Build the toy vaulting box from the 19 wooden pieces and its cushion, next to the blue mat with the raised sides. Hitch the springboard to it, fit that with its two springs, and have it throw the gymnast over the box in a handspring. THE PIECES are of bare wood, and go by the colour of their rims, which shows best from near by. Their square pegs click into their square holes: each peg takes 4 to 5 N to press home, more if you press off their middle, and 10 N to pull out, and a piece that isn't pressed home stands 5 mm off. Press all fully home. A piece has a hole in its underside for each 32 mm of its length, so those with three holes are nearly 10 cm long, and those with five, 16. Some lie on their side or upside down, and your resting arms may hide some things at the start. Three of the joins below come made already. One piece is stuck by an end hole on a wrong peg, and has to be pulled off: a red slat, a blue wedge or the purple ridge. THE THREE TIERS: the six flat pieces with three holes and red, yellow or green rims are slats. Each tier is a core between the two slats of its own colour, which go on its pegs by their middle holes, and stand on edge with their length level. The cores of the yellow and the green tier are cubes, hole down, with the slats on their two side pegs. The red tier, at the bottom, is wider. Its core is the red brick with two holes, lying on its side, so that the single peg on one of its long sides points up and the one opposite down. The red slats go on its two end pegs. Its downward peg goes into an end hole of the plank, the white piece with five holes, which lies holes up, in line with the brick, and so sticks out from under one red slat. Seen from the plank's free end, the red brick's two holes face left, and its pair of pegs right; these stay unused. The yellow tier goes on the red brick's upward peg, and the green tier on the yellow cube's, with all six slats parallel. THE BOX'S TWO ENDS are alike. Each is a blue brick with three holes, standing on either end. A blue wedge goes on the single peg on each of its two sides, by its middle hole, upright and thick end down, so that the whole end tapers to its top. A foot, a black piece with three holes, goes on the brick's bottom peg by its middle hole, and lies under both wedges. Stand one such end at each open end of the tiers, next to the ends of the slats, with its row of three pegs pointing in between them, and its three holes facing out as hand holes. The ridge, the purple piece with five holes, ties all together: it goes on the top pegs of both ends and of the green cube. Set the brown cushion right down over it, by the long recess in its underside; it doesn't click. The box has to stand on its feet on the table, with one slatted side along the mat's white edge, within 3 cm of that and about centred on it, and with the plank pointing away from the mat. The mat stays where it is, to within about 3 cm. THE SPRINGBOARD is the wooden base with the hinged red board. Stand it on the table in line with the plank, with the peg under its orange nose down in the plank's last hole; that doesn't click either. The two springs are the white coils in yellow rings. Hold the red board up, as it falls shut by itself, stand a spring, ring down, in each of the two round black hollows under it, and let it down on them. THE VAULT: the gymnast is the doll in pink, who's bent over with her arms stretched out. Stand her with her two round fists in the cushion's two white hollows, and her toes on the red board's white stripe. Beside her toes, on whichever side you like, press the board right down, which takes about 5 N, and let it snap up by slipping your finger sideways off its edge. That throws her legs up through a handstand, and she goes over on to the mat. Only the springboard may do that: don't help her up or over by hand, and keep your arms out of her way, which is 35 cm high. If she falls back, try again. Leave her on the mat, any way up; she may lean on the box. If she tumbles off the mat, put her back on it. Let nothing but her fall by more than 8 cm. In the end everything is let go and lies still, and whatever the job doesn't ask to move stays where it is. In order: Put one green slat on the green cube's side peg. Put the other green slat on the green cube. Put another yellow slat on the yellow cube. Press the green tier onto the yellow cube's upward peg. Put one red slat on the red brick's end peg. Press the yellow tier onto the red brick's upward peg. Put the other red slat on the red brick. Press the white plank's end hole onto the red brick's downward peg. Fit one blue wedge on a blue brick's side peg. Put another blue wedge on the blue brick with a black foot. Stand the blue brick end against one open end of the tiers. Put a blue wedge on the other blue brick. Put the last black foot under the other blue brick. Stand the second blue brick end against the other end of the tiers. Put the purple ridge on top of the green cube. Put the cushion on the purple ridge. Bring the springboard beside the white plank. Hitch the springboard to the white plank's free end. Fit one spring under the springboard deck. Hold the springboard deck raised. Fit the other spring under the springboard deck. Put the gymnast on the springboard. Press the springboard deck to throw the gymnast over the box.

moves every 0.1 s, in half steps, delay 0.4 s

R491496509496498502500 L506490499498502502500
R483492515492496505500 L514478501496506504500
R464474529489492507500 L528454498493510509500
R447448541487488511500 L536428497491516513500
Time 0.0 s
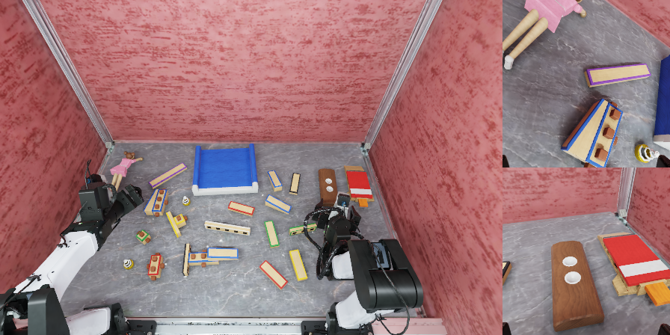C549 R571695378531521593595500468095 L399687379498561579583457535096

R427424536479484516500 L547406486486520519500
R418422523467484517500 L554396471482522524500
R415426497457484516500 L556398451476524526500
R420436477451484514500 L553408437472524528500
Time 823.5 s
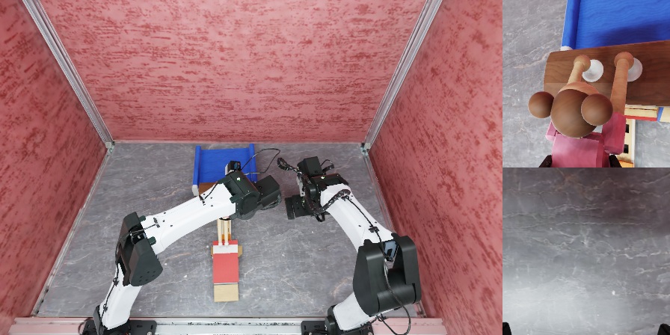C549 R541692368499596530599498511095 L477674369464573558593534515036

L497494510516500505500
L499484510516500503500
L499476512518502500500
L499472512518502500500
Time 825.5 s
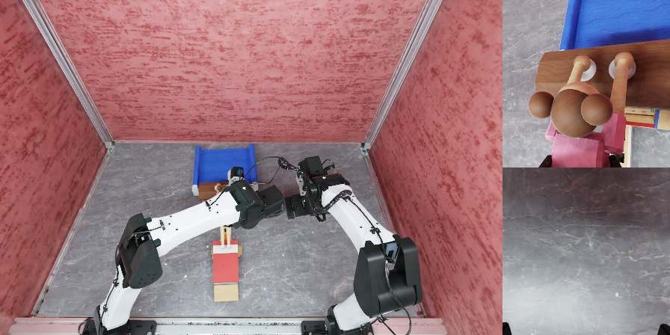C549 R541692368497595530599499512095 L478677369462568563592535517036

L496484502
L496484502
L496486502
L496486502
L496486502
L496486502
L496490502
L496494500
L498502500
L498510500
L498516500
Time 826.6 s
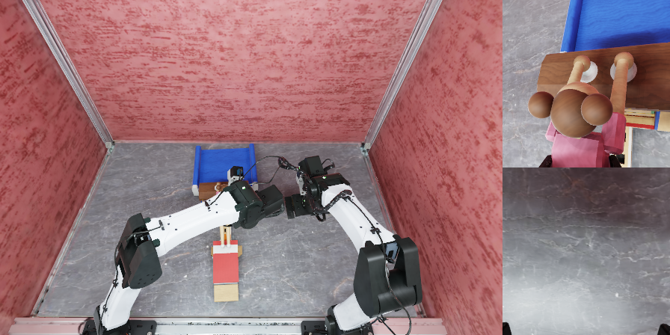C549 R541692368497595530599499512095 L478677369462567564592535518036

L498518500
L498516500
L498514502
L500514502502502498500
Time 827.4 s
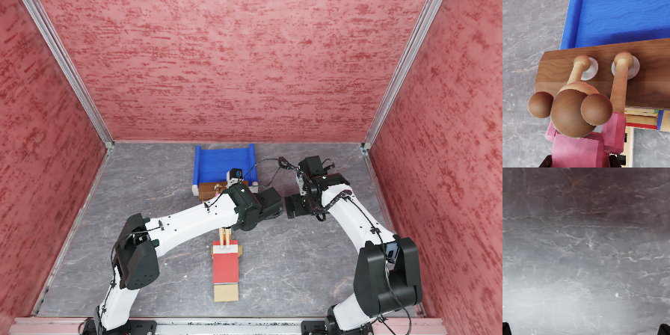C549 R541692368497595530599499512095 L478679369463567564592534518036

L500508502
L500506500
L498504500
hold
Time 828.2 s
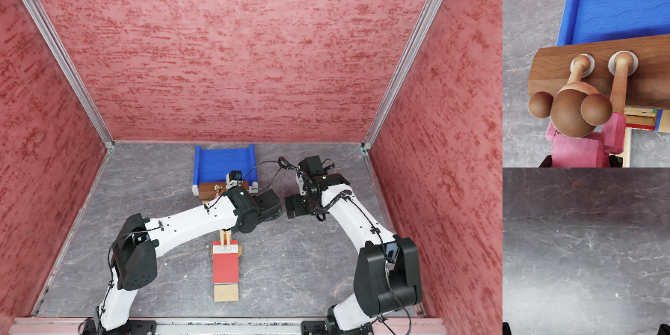C549 R541692368497595530599499512095 L478681369464567565593533518036

L500502500500500500526
L500502500500500500516
L500504498
L500506498
L500506498
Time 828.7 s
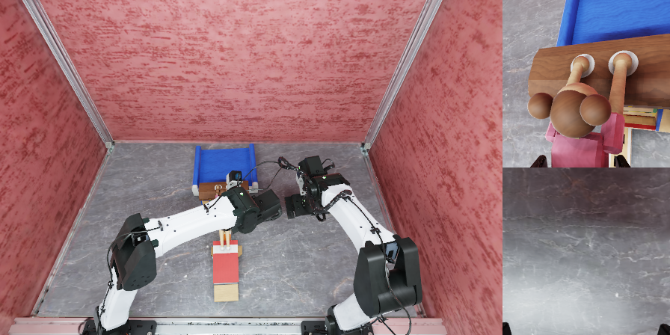C549 R541692368497595530599499512095 L478681369464567565593533517060

L503500494
L505492490
L508480481
L514468477
R490502497500502504495 L519456468
R477502494499504508495 L517452462
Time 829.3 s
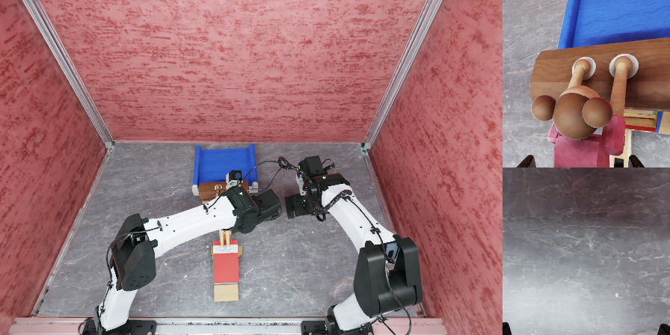C549 R541692368497595530599499512095 L477680369463566565592534518060

R463504487497504516494 L504444474494498497500
R452506482496508522494 L489446489492498495500
R444506479496508524494 L482452500489500493500
R431508470493510531494 L462464521487504483500
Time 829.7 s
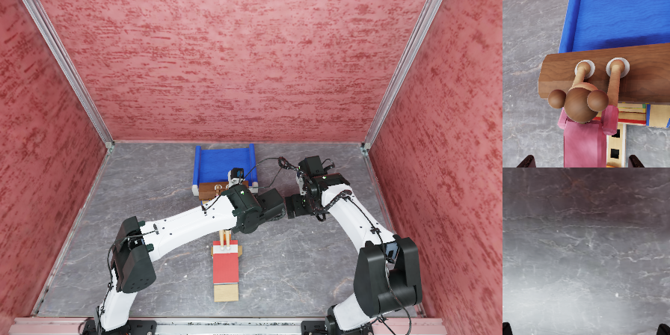C549 R541692368497595530599500512091 L481671365467566567594529517060

R422510460491512535494 L449472536484510475500
R424508458489512535494 L447480541485514471500
R420502455487512537494 L456494546491522467500
R418498453485514539494 L472512549497532466500
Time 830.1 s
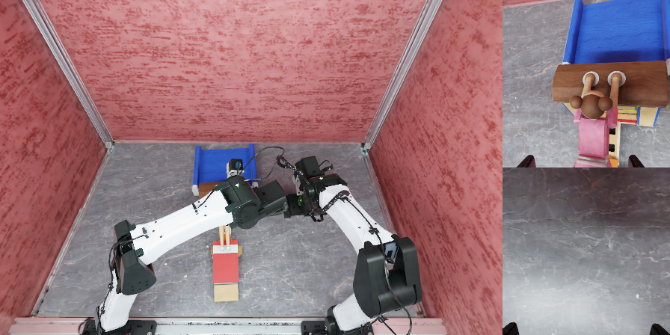C549 R534692367488595529599509509083 L480661365470567568595525517060

R424500454485512537494 L488524545497534468500
R421500451481512540494 L492522551507538469500
R417498449477514540494 L494520553517542468500
R426498452479512536494 L500518544520540472500
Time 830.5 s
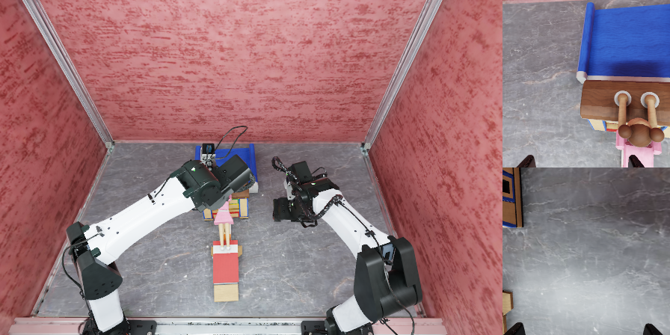C549 R523692362475594524597525504074 L463657371479572566598516513060

R421494449475510534494 L502516542528540474500
R419494447473510536494 L506516542536540475500
R430494452475508532494 L507518536534536479500
R427502450471508531494 L513510535535532481500
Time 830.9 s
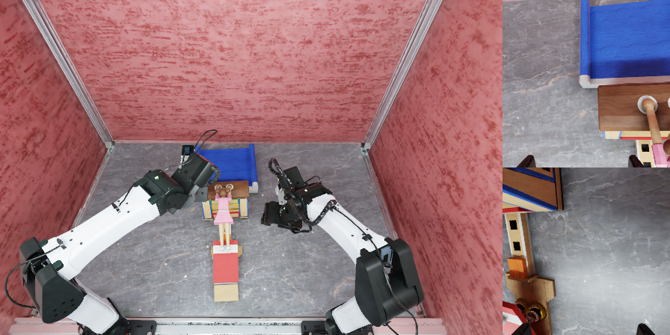C549 R512693357461590518591540496066 L451664374492573568600508503060

R430506452470508527494 L525494536535530481500
R430512452470506525494 L524494528531526483500
R444518459474504520494 L526486526525522486500
R457526468477504514494 L528480524521518486500
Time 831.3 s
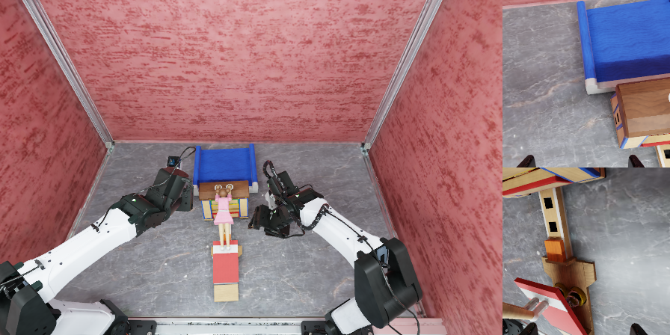C549 R502691352449585510584552488058 L444672376503566575600504492060

R466530473483502511494 L528478522519516486500
R468532475485500509494 L526482518517514487500
R472530474487500507494 L523486516513514487500
R476526478488500505494 L523484516513512487500
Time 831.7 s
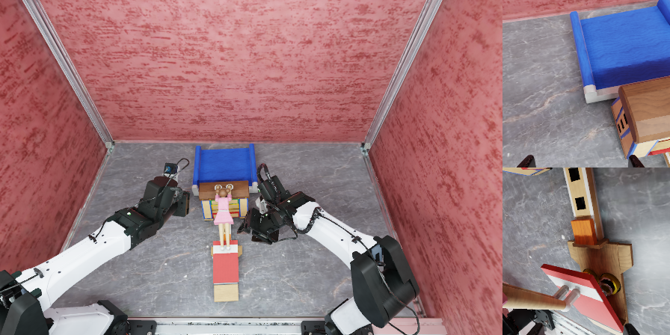C549 R493691347441581504579559480049 L443675377509559580599503486060

R480522480490500505494 L523484516511512489500
R484526481490500505494 L525482516509512489500
R486530481490498503494 L525482516509510489500
R486532479490498503494 L525482516509510489500
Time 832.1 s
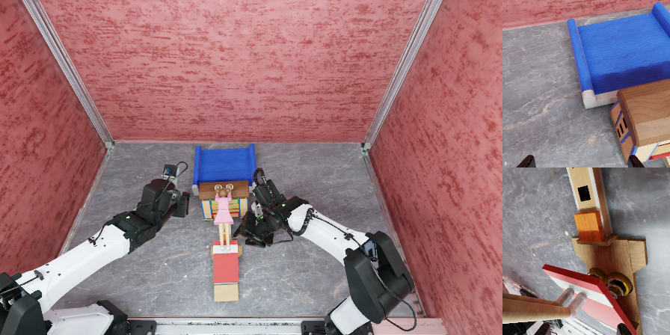C549 R489694346439579501577560478041 L443676377511557582599503484060

R488526479492498503494 L525482516509510489500
R492520479492498503494 L525484514507510489500
R494516482494498503494 L525484514507510489500
R494514482494498503494 L525484514507510489500
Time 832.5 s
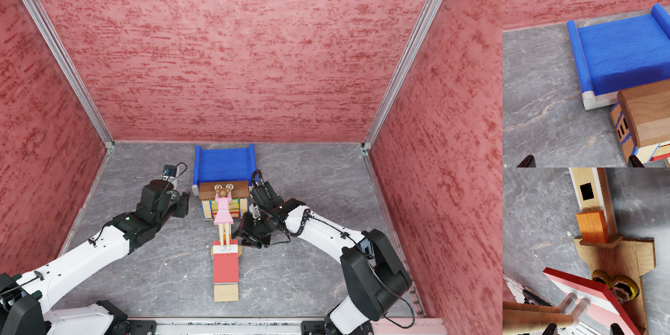C549 R487696346438578500576560476033 L443676377512556582599503484060

R496516482494498501494 L525484514507510489500
R496516480492498501494 L525486514507510489500
R498516480492498501494 L525484514507510489500
R498516480492498501494 L521486512507508489500
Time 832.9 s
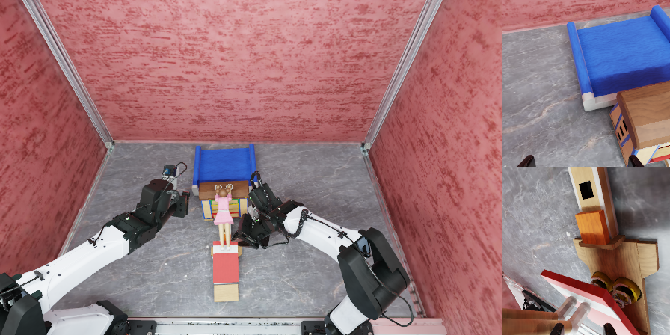C549 R487696346437578501576561476024 L443676377512556582599503484060

R498516480492496501494 L519490510505508492500
R496516480494496501494 L517490511505508492500
R496516480494496501495 L517492511503506494500
R498516480494496501495 L517492511503506494500
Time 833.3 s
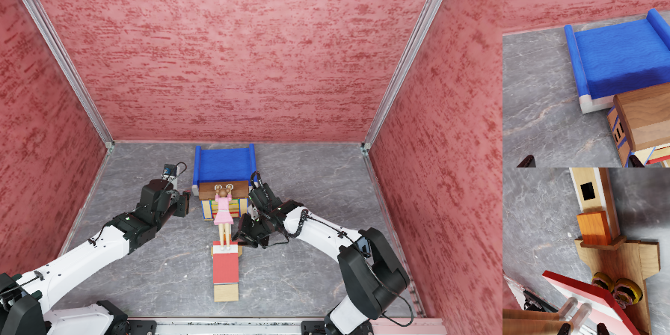C549 R487696346437578501575561476016 L444675378514555583598502483060

R498516480494498501495 L517492511503506494500
R498516480494498501495 L517492511505506494500
R498516480494496501500 L517492511505506494500
R498516480494496501500 L517492511503506494500
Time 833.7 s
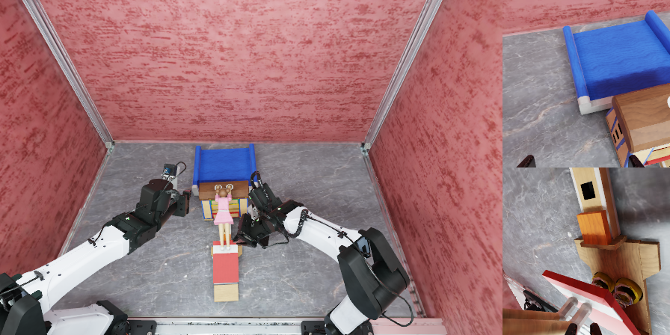C549 R487696346437578500575561476007 L444675378514554583598501482060

R498516482494496501500 L517492509503506494500
R498516482494496501500 L515492509503506494500
R498516480494496501500 L517492509503506494500
R498516482494496501500 L517492509503506494500
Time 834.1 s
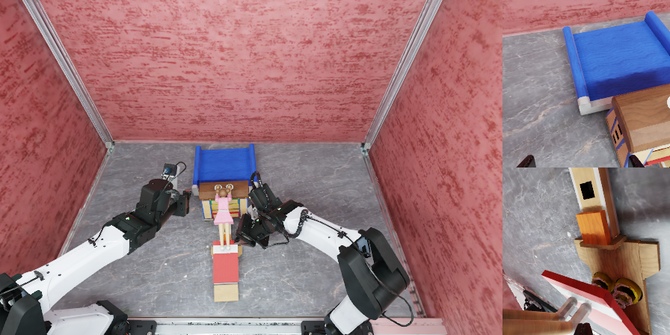C549 R487696346437578500575561476000 L444675378514554583598501482060

R498516482494496501500 L515494509503506494500
R498516480494496501500 L515492509503506494500
R498516480494496501500 L517494509503506494500
R498516482494496501500 L517492509503506494500
R498516482494496501500 L515494509503506494500
R498516482494496501500 L515494509503506494500
R498516480494496501500 L517492509503506494500
R498516482494496501500 L517492509503506494500
R498514482494498501500 L515492509503506494500
R497512486 L515492509503506494500
R497510486 L517492509503506494500
R497510486 L517492509503506494500
R497510486 L515494509503506494500
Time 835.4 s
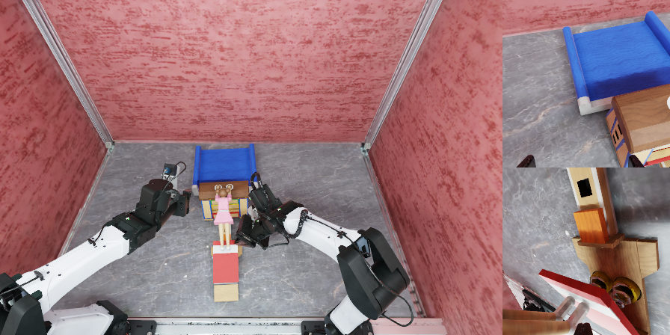C549 R487697345437578500575561476000 L444675378514554583598501482060

R497510486 L517494509503506494500
R499510486 L517492509503506494500
R499510486 L515492509503506494500
R499510486 L517492509503506494500
R499510486 L517492509503506494500
R499510486 L515492509503506494500
R499508488 L517492509503506494500
R497504494 L517492509503506494500
L517492509503506494500
L515492509503506494500
L517492509503506494500
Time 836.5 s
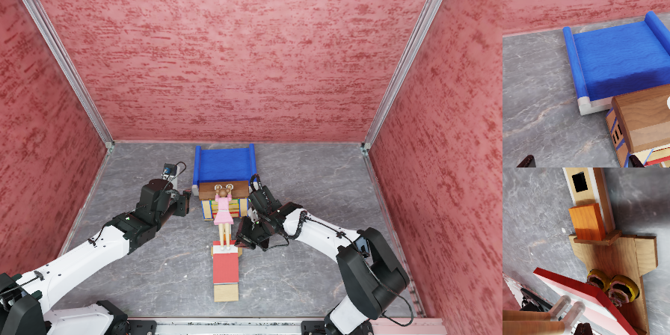C549 R487698344437578498576560475000 L444675378514554583598501482060

L515492509503506494500
L513494509503506494500
L513494509503506494500
L513494509504504496500
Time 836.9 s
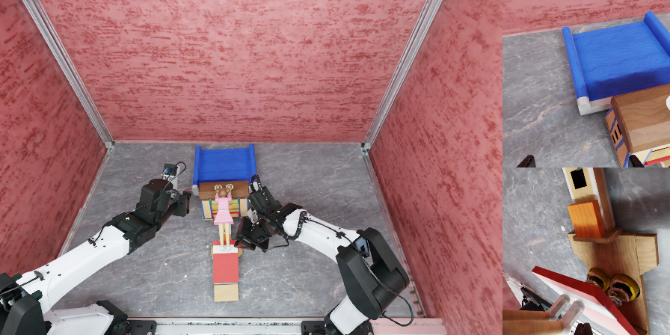C549 R486698344437578498575561475000 L444675378515554583598501482060

L511494509504504496500
L511494509504504496500
L511494509504504496500
L511496507504504496500
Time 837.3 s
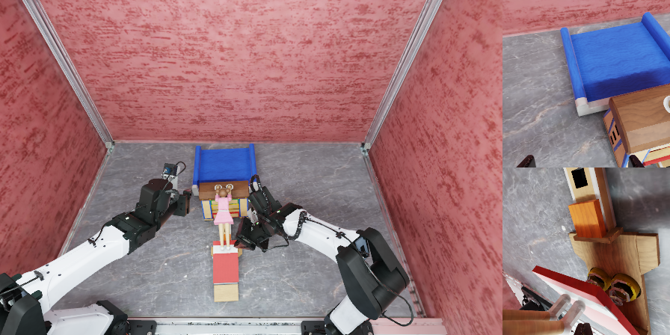C549 R486698344437577498575561475000 L444674378516554583598500481060

R498506500 L511496507504504496500
R498512500500498500500 L511498507
R496516500 L508500505
R496518500 L508502505
R498518502500498500500 L508502505
R502520502500500498500 L508502505
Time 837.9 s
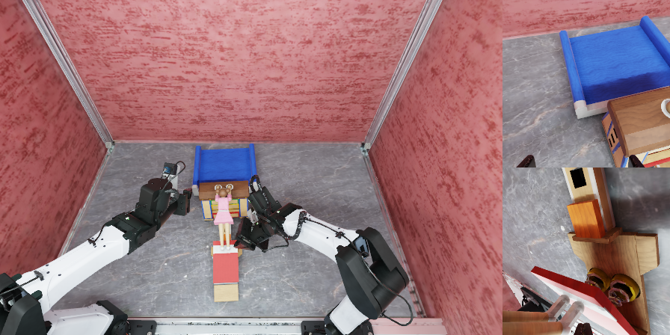C549 R486699343437578497576561475000 L445674379516552584598499481060

R506530503500500496500 L508502503
R512544505499502492500 L508502503
R518556504497502488500 L506504503
R524566504495504484500 L506504503
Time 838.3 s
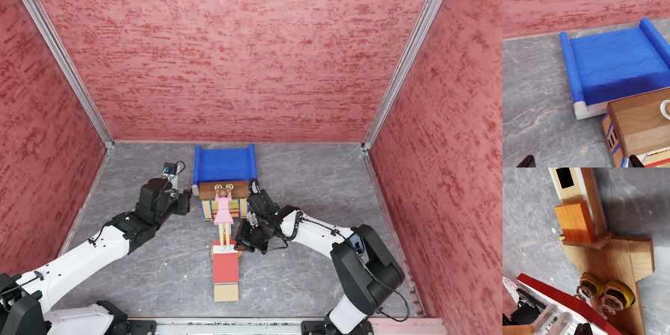C549 R486702343437577496576560475000 L445674379516552584598499481060

R530570497494504480500 L506504503
R536574493492504479500 L504504504
R545576488492504475500 L504504504
R551576486489506471500 L504506504
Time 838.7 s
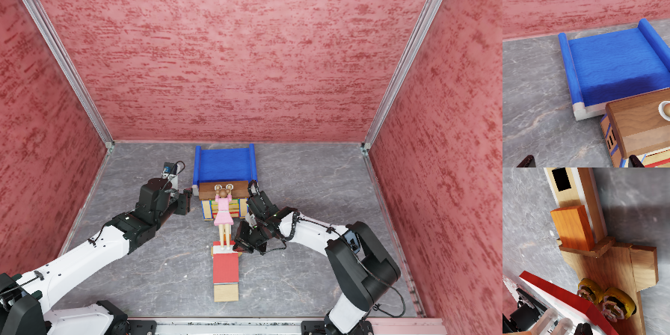C549 R485705344436577495575561475000 L445673379517552584598499481060

R553570481489506471500 L504504504
R558566477487506467500 L504504504
R564566474485506465500 L504506504
R568568472483508463500 L504504504
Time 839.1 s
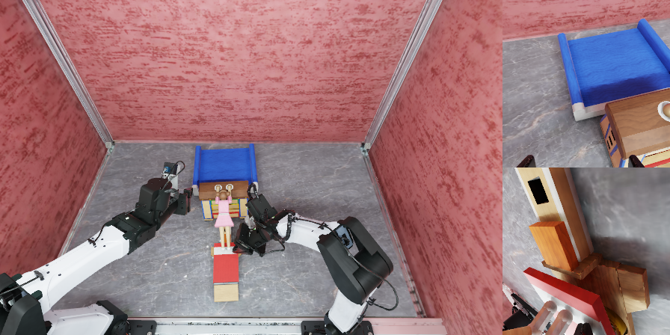C549 R485710344436577495575561475000 L445673379517552584598499480060

R572572470483508461500 L504504504
R575574467482508459500 L504504504
R579578467480508458500 L504504504
R581580465480510456500 L504504504
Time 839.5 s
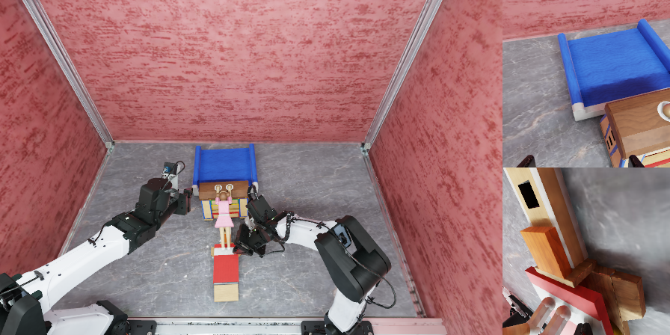C549 R485711344436577495575561475000 L445673379517552584598499480060

R581580465480510456500 L504504504
R581580465480510456500
R581580465480510456500
R581580465480510456500
R581580465480510456500
R581580465480510456500
R581580465480510456500
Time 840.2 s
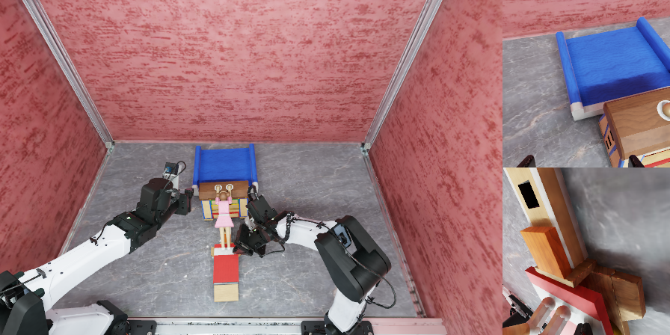C549 R485711344436577495575561475000 L446674379518552583598499480060

R581580465480510456500
R581580465480510456500
R581580465480510456500
R593580466480510456500
R606580467480510456500
R622580468480510456500
R620580466480510454500
R627580465482510449500
R617580462482510449500
R629580461480510450500
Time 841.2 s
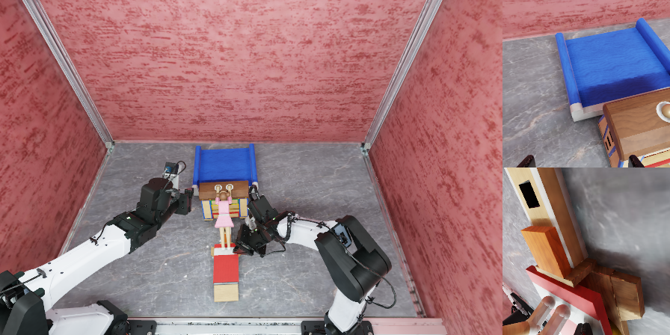C549 R486711345434575495574563475000 L446674379518552583598499480060

R604544473487502467500
R571506490496498480500
R554484493501498488500
R530464495506494496500
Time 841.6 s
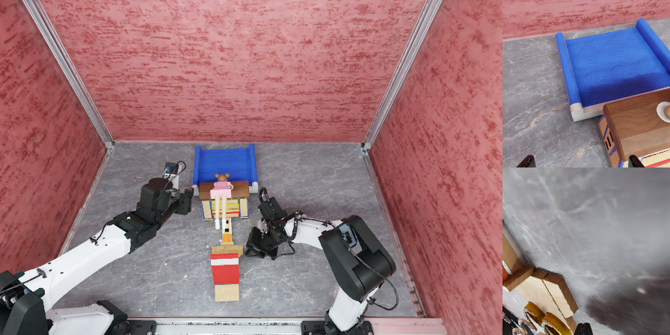C549 R497717343442581493579553468000 L446674379518552583598499480060

R510442505510492505500
R495426516515492515500
R484412525516492521500
R486428523513494517500
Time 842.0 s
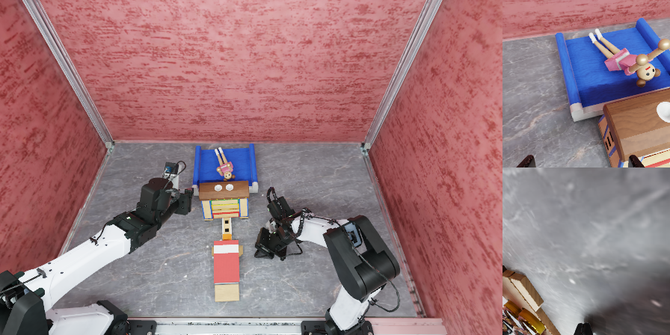C549 R503717343444583492580551468000 L446674379518552583598499480060

R491448515509496511500
R501468506504498506500
R502474504
R503474506504498504500
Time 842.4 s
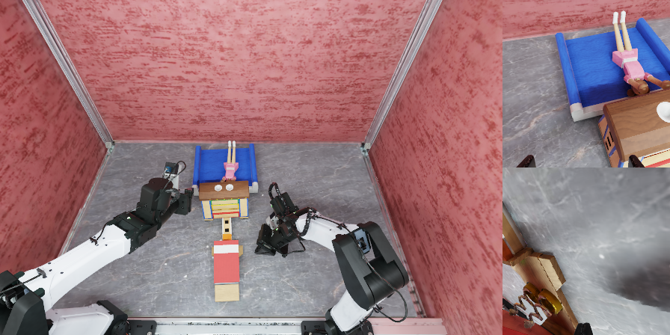C549 R502709345439579495577558474000 L446674379518552583598499480060

R503476506504498504500
R503476508506498503500
R503476508506498503500
R505476508506498501500
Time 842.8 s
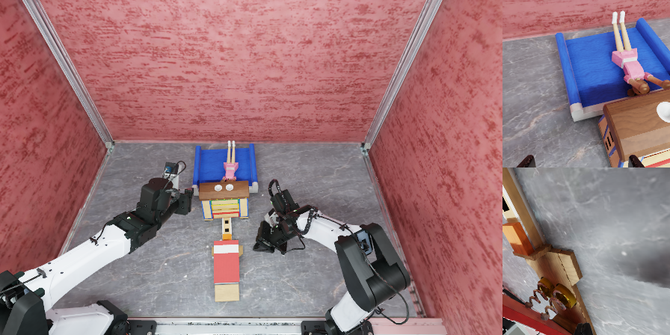C549 R501708345438578495577559474000 L446674379518552583598499480060

R505476508506498501500
R505476508
R503476508
R503476508
R503476510
R503478510
R501480510
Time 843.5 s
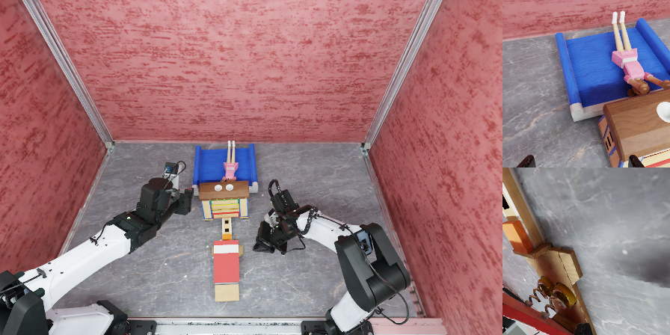C549 R501708345438578494577559474000 L446674379518552583598499480060

R501480508
R501480508
R501480508
R501480508
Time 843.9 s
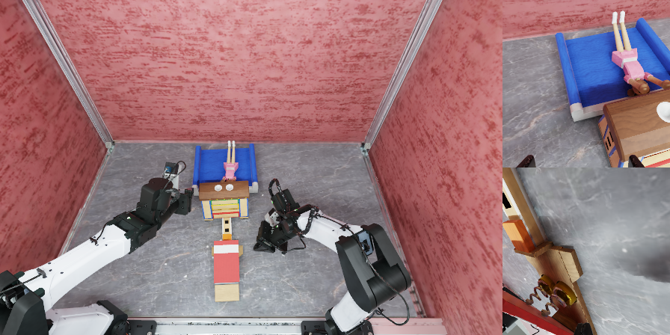C549 R502707345438578495577559475000 L446674379518552583598499480060

R501480508
R501482508
R500490504
hold
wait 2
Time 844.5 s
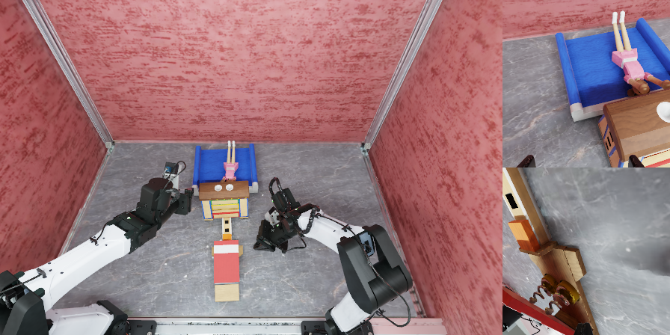C549 R502705346437578496576560476000 L446674379518552583598499480060

R504498500498500500540
R506492499498500500540
R520472500498500500523
R532454501
R532454499
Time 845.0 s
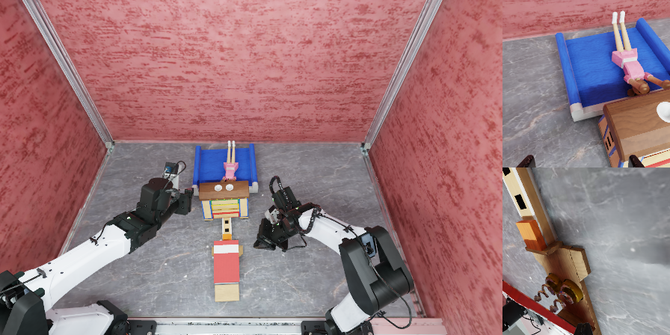C549 R502705346437578496576560476016 L446674379518552583598499480060

R524468494
R513488485
R507498483494498499500
R503498490
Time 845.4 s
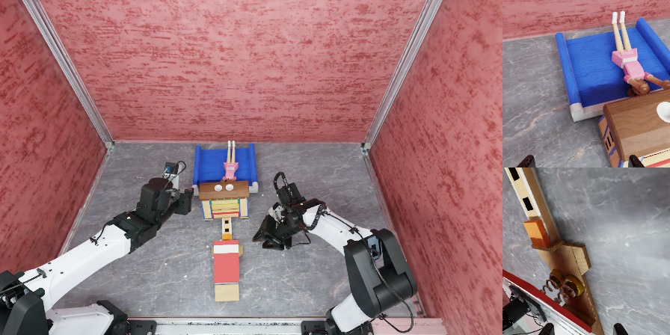C549 R506698348437578499576561476039 L446674379518552583598499480060

R501498494
hold
hold
hold
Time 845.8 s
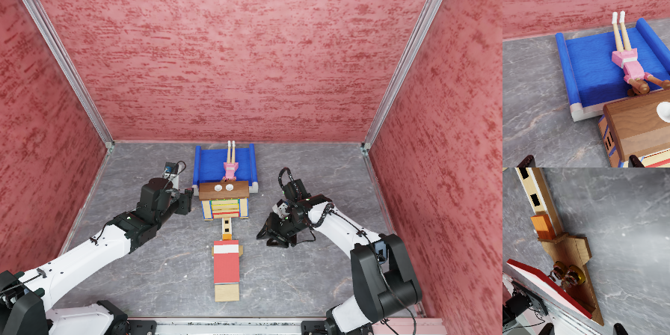C549 R507697346437578497576560476039 L446674379518552583598499480060

hold
hold
hold
hold
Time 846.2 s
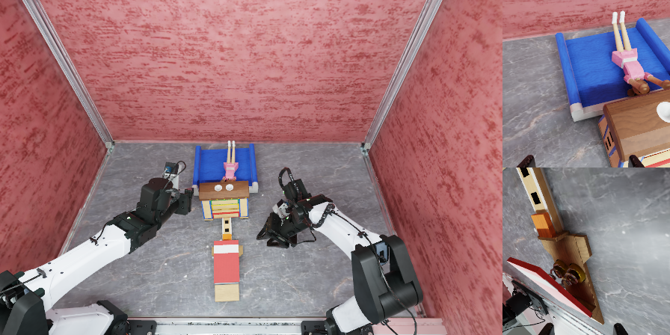C549 R508697346437578497576560476039 L446674379518552583598499480060

hold
hold
hold
hold
